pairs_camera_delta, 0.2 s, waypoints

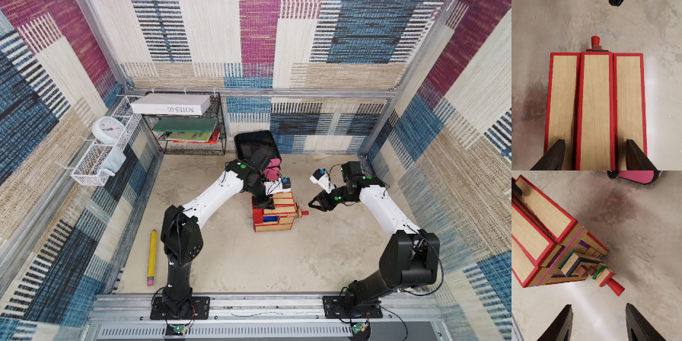R 233 125 867, -62 31 72, 64 -34 69, 50. L 60 118 847, 51 51 69, 8 78 -63, 52. Camera 911, 1 -63 -78

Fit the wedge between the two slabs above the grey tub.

R: position x=+0 y=+0 z=+0 rotation rx=-0.1 ry=-0.1 rz=-0.1 grip=-1 | L: position x=-1 y=-1 z=+0 rotation rx=+0.0 ry=+0.3 rz=+0.4 grip=+1
